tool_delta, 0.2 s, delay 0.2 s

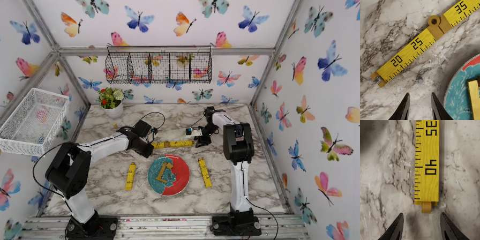R 96 866 540, -46 89 -8, -9 4 100, 49. L -165 823 459, 20 94 27, 84 -2 -54, 31. Camera 884, 0 77 63, 100 0 0

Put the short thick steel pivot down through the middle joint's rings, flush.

R508503460499532498501 L507497504503502496499
